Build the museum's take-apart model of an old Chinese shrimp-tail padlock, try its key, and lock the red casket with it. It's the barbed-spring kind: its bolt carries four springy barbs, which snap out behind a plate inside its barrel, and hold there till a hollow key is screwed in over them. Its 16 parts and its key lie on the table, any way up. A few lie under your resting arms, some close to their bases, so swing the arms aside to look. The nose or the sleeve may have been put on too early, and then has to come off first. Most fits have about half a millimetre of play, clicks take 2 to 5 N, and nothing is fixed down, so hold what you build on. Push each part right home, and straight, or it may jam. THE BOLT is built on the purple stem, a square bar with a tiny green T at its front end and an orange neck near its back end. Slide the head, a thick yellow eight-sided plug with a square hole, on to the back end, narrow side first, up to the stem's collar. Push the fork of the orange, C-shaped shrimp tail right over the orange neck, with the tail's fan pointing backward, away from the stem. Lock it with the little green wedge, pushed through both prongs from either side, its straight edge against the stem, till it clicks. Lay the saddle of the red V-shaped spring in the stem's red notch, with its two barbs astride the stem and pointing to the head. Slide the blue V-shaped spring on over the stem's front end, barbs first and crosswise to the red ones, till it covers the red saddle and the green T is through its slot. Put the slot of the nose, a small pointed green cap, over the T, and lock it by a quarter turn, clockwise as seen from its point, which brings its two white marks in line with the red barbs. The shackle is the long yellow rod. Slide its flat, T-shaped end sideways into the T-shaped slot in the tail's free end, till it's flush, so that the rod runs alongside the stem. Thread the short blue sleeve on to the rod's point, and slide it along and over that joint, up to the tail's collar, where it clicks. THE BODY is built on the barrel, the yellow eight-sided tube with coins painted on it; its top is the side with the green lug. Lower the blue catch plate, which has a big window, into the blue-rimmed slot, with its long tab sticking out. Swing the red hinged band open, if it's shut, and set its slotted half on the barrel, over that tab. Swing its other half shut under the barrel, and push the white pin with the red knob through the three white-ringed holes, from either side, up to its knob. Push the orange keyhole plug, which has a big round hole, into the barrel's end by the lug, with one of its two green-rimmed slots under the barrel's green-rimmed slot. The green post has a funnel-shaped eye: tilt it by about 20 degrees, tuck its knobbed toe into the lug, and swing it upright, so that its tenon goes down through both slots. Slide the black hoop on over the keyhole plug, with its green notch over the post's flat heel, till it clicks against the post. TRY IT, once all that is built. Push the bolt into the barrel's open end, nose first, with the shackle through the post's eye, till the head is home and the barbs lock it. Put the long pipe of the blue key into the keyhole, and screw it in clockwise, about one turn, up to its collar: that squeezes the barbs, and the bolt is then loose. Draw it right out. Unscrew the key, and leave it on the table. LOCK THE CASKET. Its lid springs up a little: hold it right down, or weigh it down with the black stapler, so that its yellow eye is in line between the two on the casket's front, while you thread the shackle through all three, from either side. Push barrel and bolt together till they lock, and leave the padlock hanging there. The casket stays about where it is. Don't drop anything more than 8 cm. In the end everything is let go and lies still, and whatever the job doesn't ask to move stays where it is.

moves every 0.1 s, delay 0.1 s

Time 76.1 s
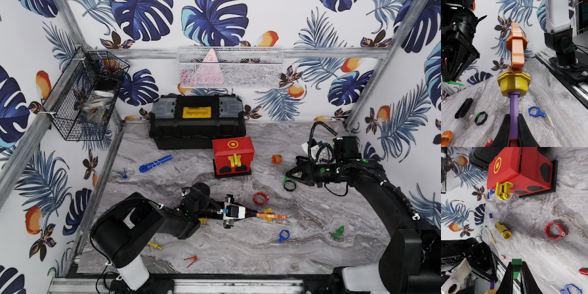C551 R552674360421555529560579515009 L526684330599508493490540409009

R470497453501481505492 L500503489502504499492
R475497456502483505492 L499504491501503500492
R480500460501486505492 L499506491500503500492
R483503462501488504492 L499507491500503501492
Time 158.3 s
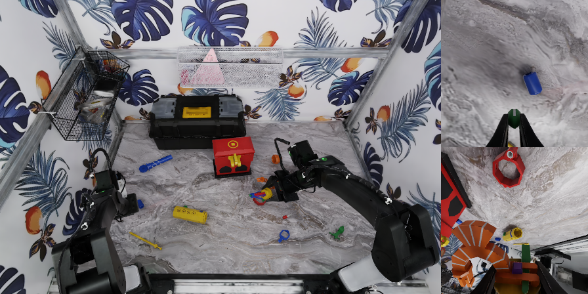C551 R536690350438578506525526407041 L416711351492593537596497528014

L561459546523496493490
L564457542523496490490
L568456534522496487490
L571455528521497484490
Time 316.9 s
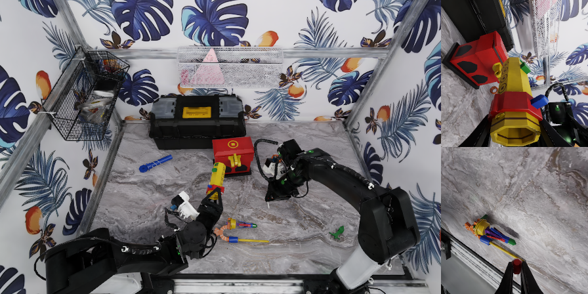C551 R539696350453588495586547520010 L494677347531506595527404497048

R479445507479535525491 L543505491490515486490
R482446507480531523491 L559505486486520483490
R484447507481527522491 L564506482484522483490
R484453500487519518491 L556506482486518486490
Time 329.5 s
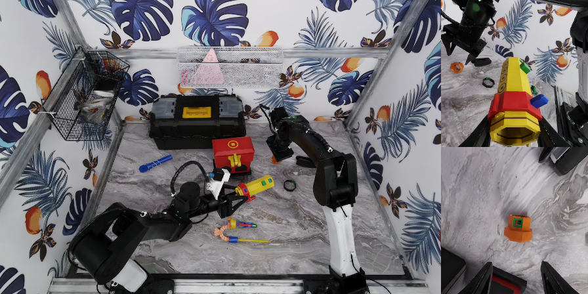C551 R556708407500597525539523411055 L516680348594511532533463413048

R506508498498504497500 L480513483530521506490
R506509497498504497500 L480513487523516505490
R506509496497503498500 L487513488514511504490
R504508496497502498500 L493513489507508503490
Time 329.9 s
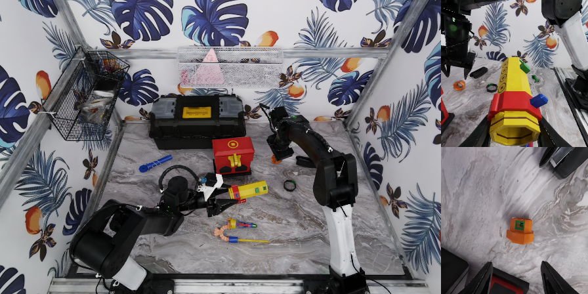C551 R557707407502597526537524410055 L509680347598507519519493402048

R503508496497501499500 L498513489502506502490
R502506496 L498514491499504502490
R501502497 L498514493498503502490
R501501498 L497515494497502503490
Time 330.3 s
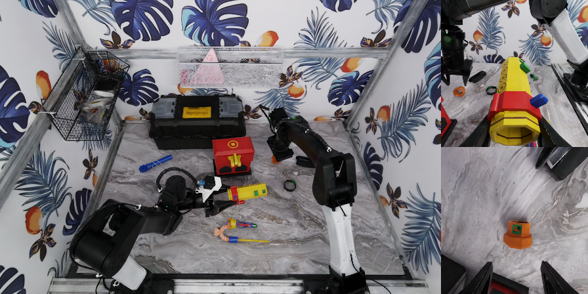C551 R558709407503597525536522409055 L509680346599506515515500401048

R500501498 L498513496497501502490
R500501498 L498508498497501502490
L499506499
L499502500
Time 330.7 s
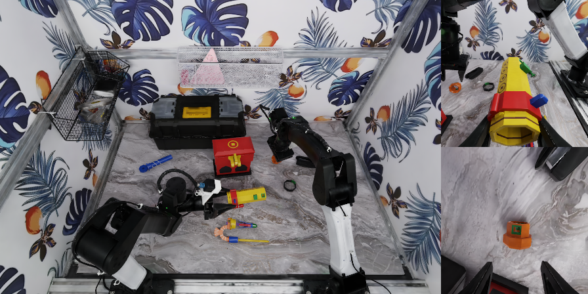C551 R558709407503597525536522409055 L508683344599508513513499401048

hold
hold
hold
hold
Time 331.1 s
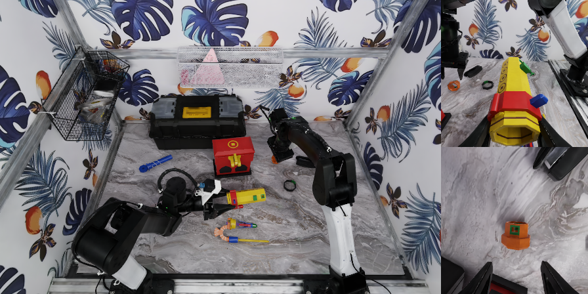C551 R558709407503597524536521409055 L508684344599509513513497401048

L500498501
L500498501
L501497501
L501497500
L501497500
L501497500
L501497500
L501497500
L501497500
L501497500
L500498501
L500498501
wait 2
R500506502
R501512504501500501500
R502517505501499502500
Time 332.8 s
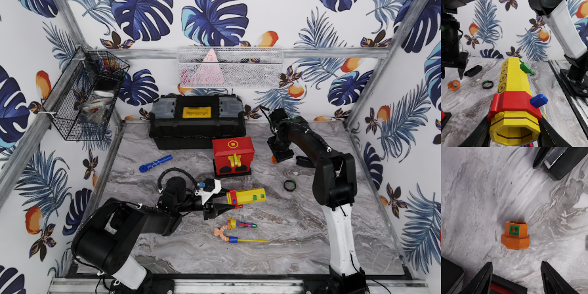C551 R558710407503597524536521409055 L508683344599509513513497401048

R502519507502499503500
R501514509503499503500
R499512510503498502500
R498509510503498501500
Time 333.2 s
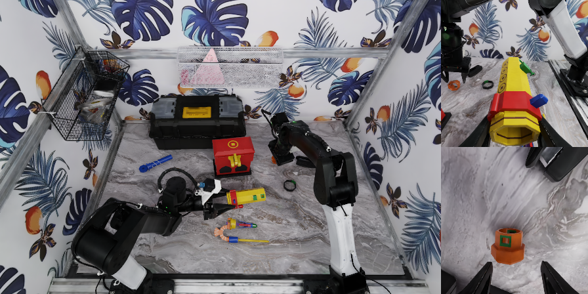C551 R559715406502597523535521409055 L508683344599509513513497401048

R497511509
R498514507
R499517506
R499517505
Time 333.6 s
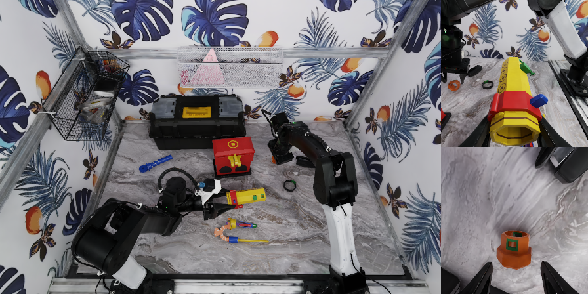C551 R559716408501597525535523409055 L508683344599509513513497401048

R499514504
R499510504
R500508503
R500507503
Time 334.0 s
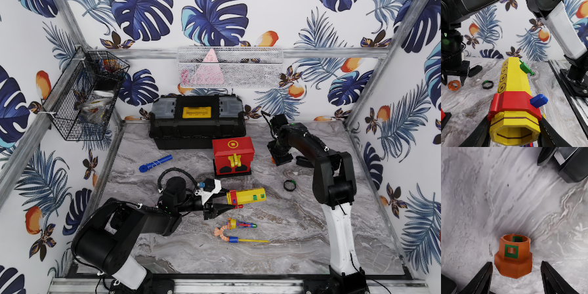C551 R559718409501597525535523409055 L508683344599509513513497401048

R500507503
R500507503
R500507502
R500504502
hold
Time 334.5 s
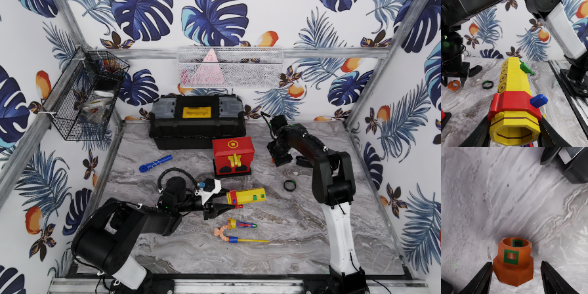C551 R559720409501597525536523410055 L508683344599509513513497401048

hold
hold
R499499501500500500460
R499499501500500500460
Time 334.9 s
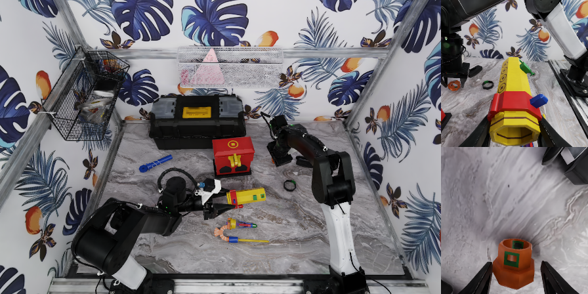C551 R559720409501597525536523410049 L508683344599509513513497401048

R500499501500500500460
R500499500500500500460
R500499500500500500460
hold
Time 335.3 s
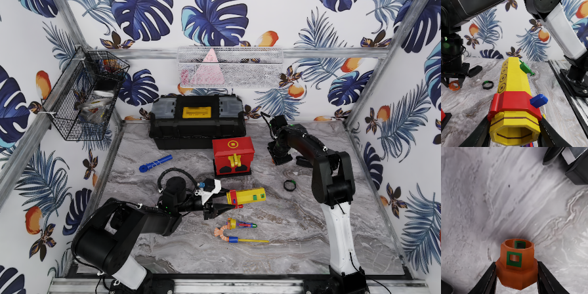C551 R559720409501597525536523410043 L508683344599509513513497401048

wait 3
R499480498500494498490 L507495494507503498490
R499460496499487497490 L515490487513506496490
R493447491503474494490 L513491489512506497490
R487442483506462492490 L508496493508504498490
R484444471508454489490 L502502500503501500490
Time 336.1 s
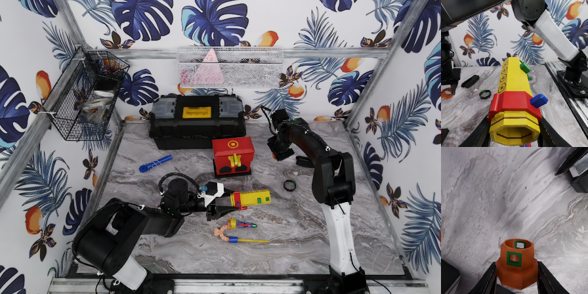C551 R559712410500597526549523416043 L511680341600504508508507401048

R480440466509450489490 L501505501
R478442465511448488490 L501507501
R479446466513447488490 L500507501
R483454464513447486490 L500507501
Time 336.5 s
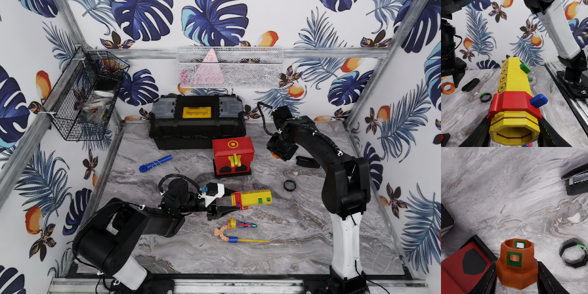C551 R555698400497595530583519448043 L512679341600504508507509401048

R484457465514447486490 L500506501
R484459465515447486490 L500503500
R485460464516447486490
R487463463517448485490
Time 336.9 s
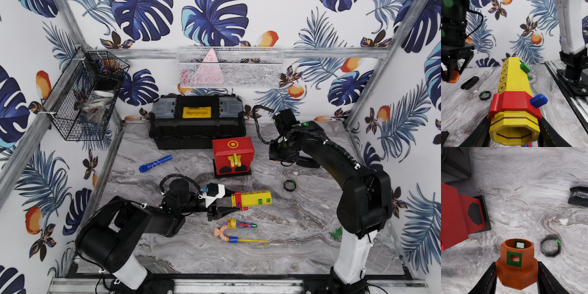C551 R552687388493593536600508497043 L512681341600505508507508401048

R488465462517448485490
R489469462518448484490
R490472462519449484490
R492477461519449483490
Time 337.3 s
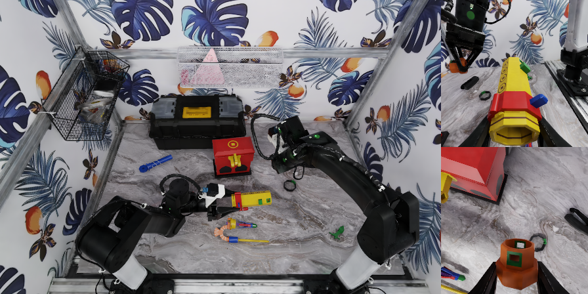C551 R550679375488590542589491546043 L512681341600505507507508401048

R493479461520450483490
R494483462521450482490
R495485462521451482490
R496489463522452482490
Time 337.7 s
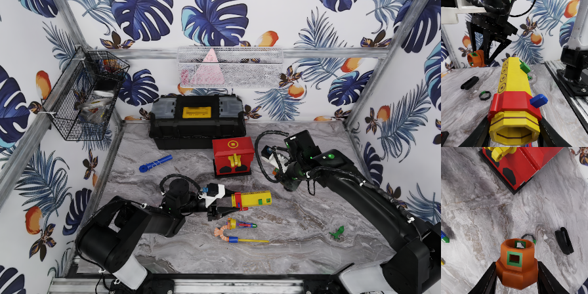C551 R550675362482586547554469578043 L512681341600505507507508401048

R497492465522454483490
R498495468521458484490
R498496471520462486490
R489499476516470490490
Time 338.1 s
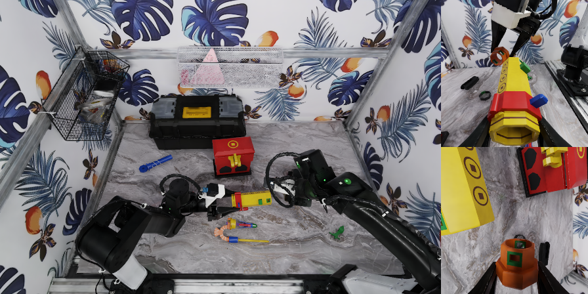C551 R551675350476582552510449586043 L512681341600505507507508401048

R481502479513477493490
R481501488509485497490
R489499496507493500490
R496495501506498502490
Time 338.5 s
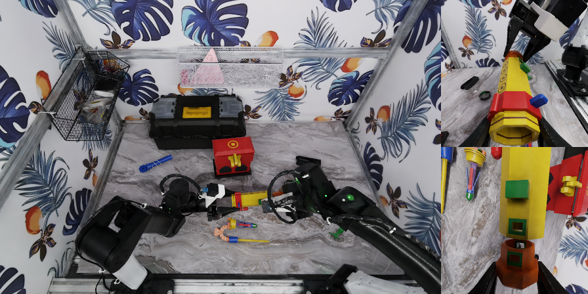C551 R547676343470580551484443580043 L512681341600505507507508401048

R497494502505499503490
R498495500504499503490
R498495500504499503490
R498496500503500502490
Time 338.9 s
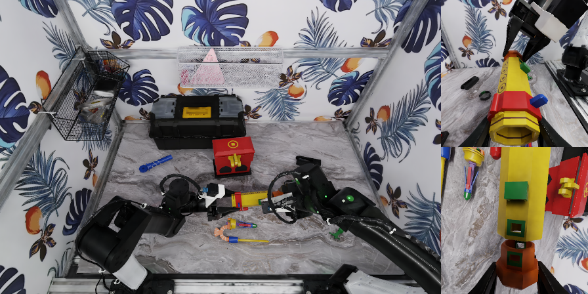C551 R546676343470579553484441579043 L512681341600505507507508401048

R498497501
R498499500
hold
hold
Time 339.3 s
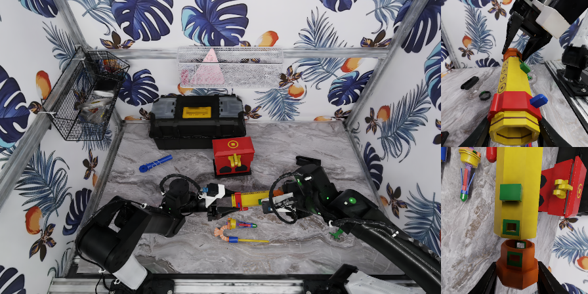C551 R546675343468577555484439577043 L512681341600505507507508401048

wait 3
R499502499
R498503499499501502490
R497504499499501502490
R497503500499502503490
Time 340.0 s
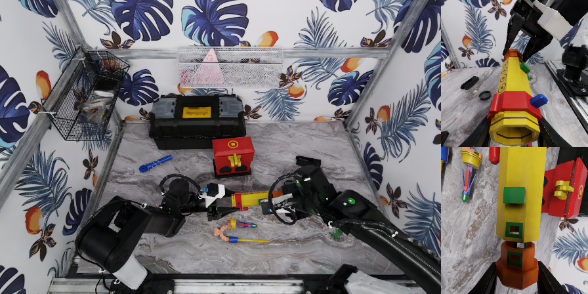C551 R546676343468578555484439577043 L512681341600505507507508401048

R497500501500502503490
R498499501500502502490
R498498501
R499498501
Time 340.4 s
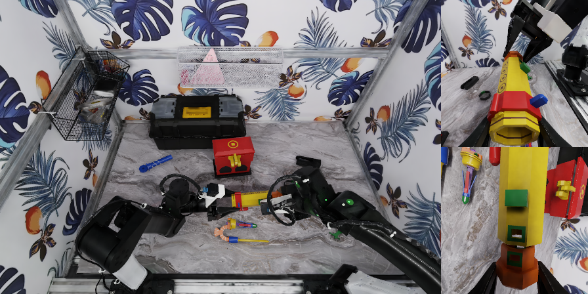C551 R545676343468577555485439578043 L512681341600505507507508401048

hold
R499498501
hold
hold
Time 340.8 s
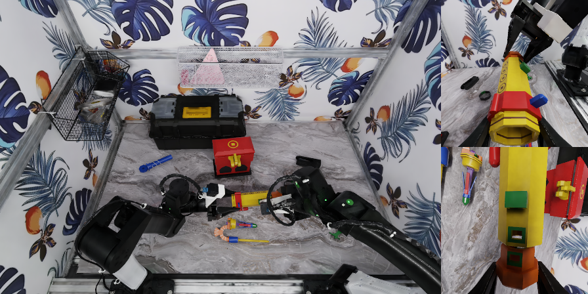C551 R545676343468577555486439578043 L512680341600505507507508401048

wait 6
R500498501
hold
hold
hold
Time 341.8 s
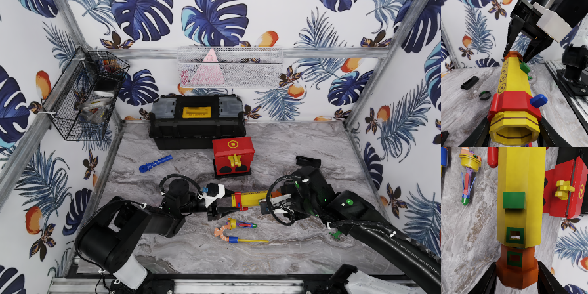C551 R545676343468577555487439578043 L512680341600505507507508401048

hold
R499500500
hold
R498501500
R497501500
R496501500499499500490
R496501499
R497500499
R499501499
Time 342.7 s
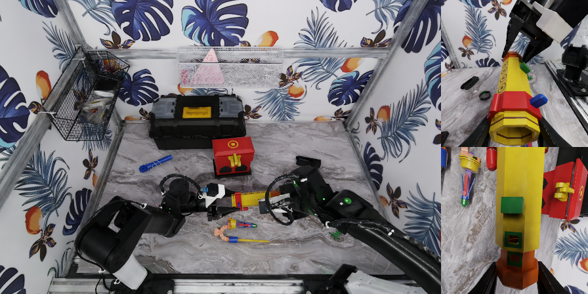C551 R544676343468577554486439578043 L512680341600505507507508401048

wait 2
R497501499
R494501499
R494501499
R493500500500500501490
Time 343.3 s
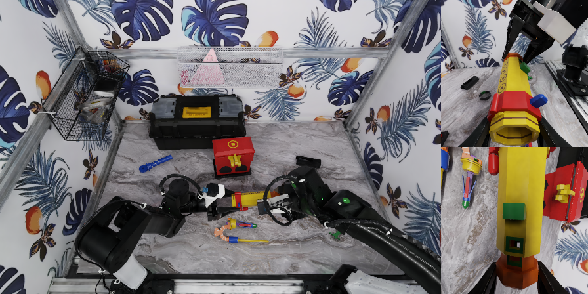C551 R543676343467578554485440578043 L512680341600505507507508401048

R493500500
R494500500
R495500500
R496500500
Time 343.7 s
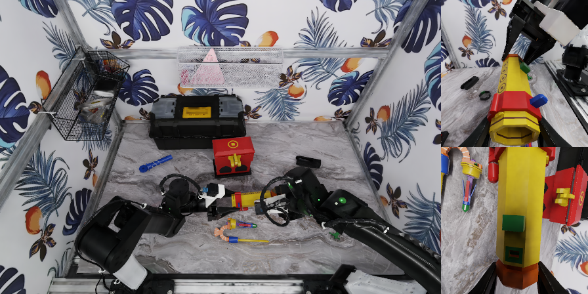C551 R541676343467578554486440578043 L512680341600505507507508401048

R495500500
R494500500
R495500500
R496500500
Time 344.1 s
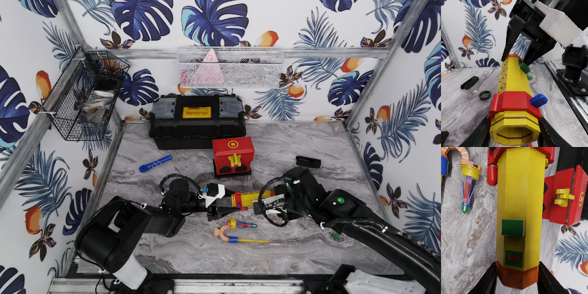C551 R540677343468578554486439578043 L512681341600505507507508401048

R497500500
R497500500
R497500500
R498500500
R498500500
R498500500
R498500500
R498500500
R498500499
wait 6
R499500500500500501514
R500500500500500500513
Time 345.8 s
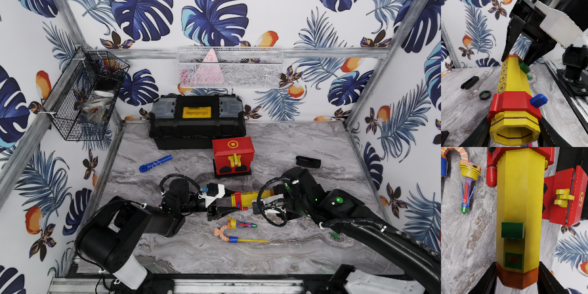C551 R540677343468578554486439578043 L512681341600505508507508401048

R500500500500500500511
R506503500
R509505500499502496500
R510505500498503496500
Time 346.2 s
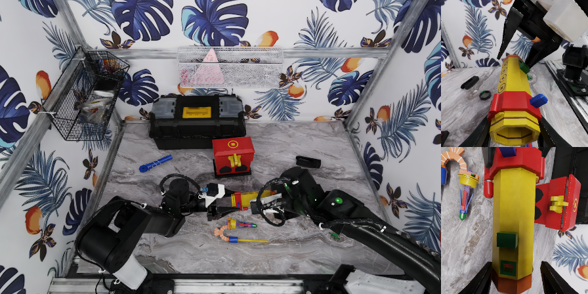C551 R537675343464576555487438577055 L512681341600505508507508401048

R510505500498503496500
R509505500499502496500
R507504500499502497500
R506502500
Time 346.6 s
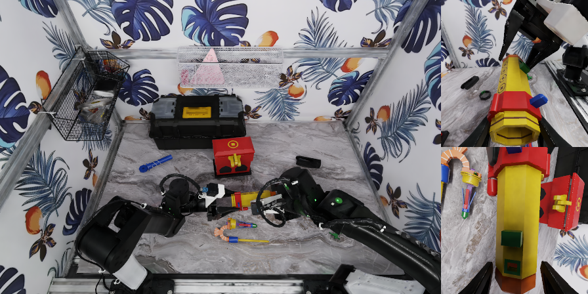C551 R538676343465577554486439578055 L512681341600505508507508401048

R504501500
R503500501
hold
hold
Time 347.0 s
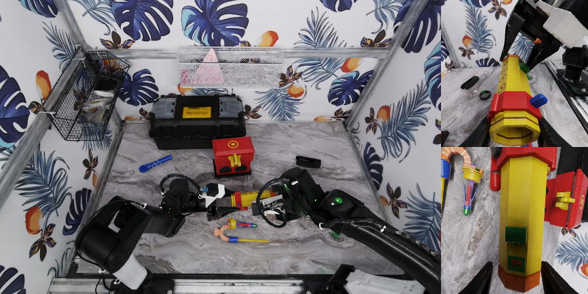C551 R539677343467578554485440579055 L512681341600505508507508401048

hold
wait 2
R509489488497504501500 L501502500494500500490
R519479476494507501500 L501504501487500500490
R529483485490519505500 L502505501482500499490
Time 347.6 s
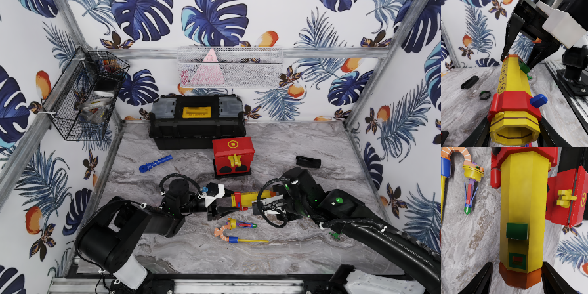C551 R540676342468579553487441580055 L512681341600505508507507400048

R535493499487529508500 L502507501478500499490
R540516510482537507500 L503509501476500500490
R542529513479540507500 L503511502475500500490
R541530511480541509500 L504512502474500501490
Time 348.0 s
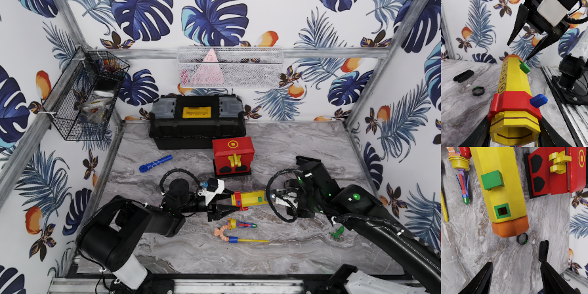C551 R552674343479582553515450585055 L512681341600505508508489401048

R540528508481542510500 L505514502474500501490
R538528503482542511500 L505513502475500501490
R538530500482542511500 L506513502475501501490
R537529496483542511500 L506512502476501501490
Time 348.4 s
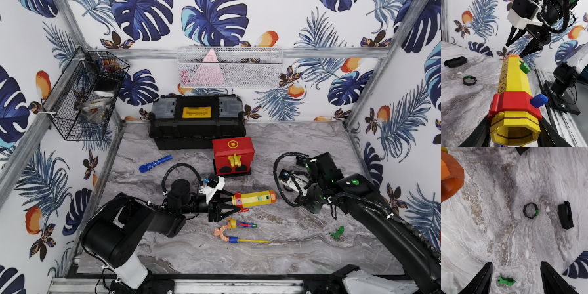C551 R567681348495590544557466575055 L512684341600507507509467406048

R537530493483543511500 L506512502476501500490
R536530489483543511500 L506512501476501501490
R536530486483543511500 L506512500477501501490
R535529483484544511500 L506510500479501500490
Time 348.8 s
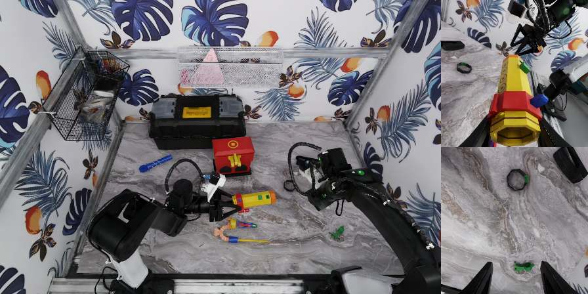C551 R581688348503595532588482545055 L513687342599509506510448415048

R533528481484544511500 L505511500479501501490
R531527478484544510500 L505512500480501501490
R529527476485544510500 L505510500482501501490
R526526473485544510500 L505510500483501501490
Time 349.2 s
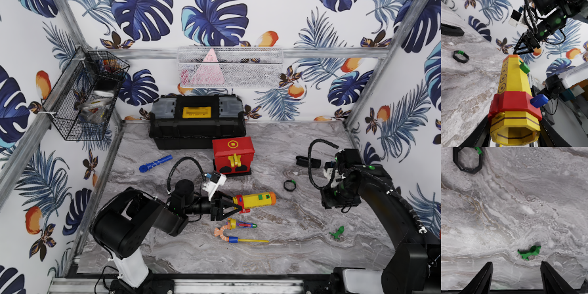C551 R595695345506598517600493501055 L514689342599510505511433426048

R525524471485544510500 L505511499484501501490
R524523476488542509500 L505510499486501501490
R523524480491540508500 L505510500488501501490
R513534477490530507500 L505509500489501501490
